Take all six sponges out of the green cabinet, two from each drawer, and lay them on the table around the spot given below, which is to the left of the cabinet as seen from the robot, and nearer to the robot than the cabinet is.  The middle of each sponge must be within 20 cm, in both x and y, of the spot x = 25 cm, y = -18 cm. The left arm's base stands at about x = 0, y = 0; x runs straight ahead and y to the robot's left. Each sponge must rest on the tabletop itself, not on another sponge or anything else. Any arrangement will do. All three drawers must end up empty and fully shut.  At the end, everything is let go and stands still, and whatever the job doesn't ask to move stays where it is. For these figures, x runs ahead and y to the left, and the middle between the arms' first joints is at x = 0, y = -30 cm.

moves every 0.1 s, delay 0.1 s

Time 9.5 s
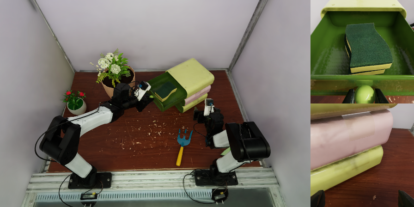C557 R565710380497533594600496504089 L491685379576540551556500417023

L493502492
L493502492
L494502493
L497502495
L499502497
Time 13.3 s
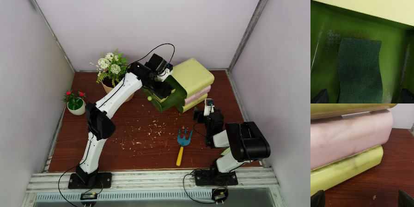C557 R565710380497533594600496504089 L507678386537587533573495432086

L505498517508495501500
L504496516508495501500
L504495516508495500500
L504495516508495500500
L504495516508495500500
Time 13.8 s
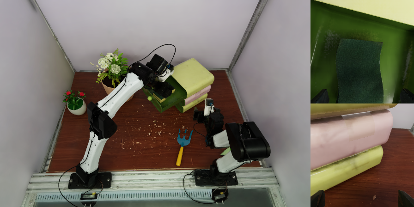C557 R565710380497533594600496504089 L507678387536587533573495432086

L505495516508496500500
L504496513506497500500
L502497509504498500500
L500498504
hold
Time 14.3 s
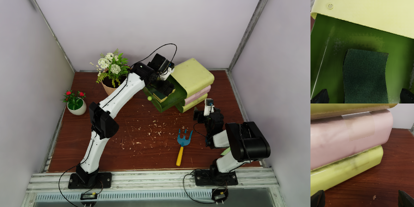C557 R565710380497533594600496504089 L508677390534585540576500435086

hold
hold
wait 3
L501507500
L503513501
L504518501
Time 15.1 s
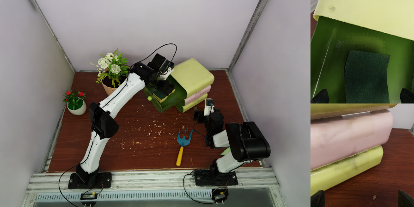C557 R565710380497533594600496504089 L508678391534585541576501435086

L505515502
L506510503
L506505503502500497500
L505500502502500498494
L503496501502499498494
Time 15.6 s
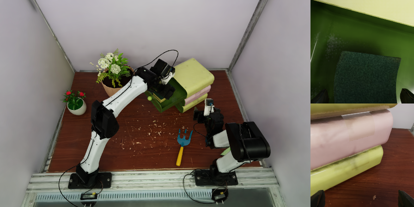C557 R565710380497533594600496504089 L510687392532586539576501435084

L502493501502500498489
L501494500501500498492
L499495500501500499489
L499495499501500499493
L499496499501500499473
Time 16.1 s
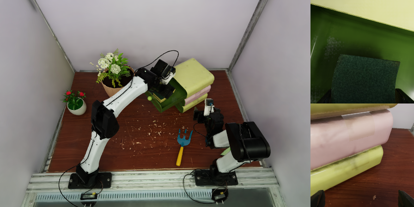C557 R565710380497533594600496504089 L510687392533585540576500435069

L499495499500500499476
L499492499501500499487
L499492499501500499492
L498492499501500499492
L499494499500500499492
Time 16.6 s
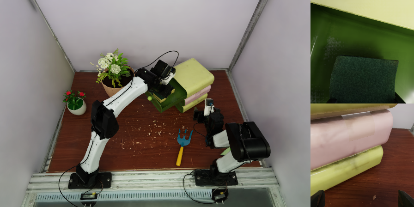C557 R565710380497533594600496504089 L510687392534585540576501435052

L499483498501501499490
L500472496502502499490
L504458493504502496490
L507454490506502494490
L505474489503502497490
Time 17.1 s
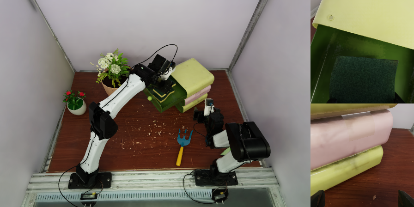C557 R565710380497533594600496504089 L511675392538581544576501435052

L503488491
L501496497
hold
hold
hold
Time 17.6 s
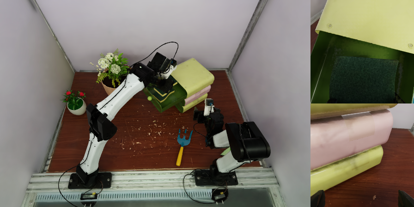C557 R565710380497533594600496504089 L512671389540580545575500434052

hold
L501502501
L501504501
L501505501
L501505501
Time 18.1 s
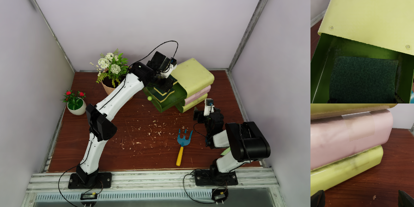C557 R565710380497533594600496504089 L512669389540579546575500434052

L501506501
L501506501
L499500489498501502490
L497494476498503503490
L495487464497505504490
L493479456497506504490
L489470453498506503490
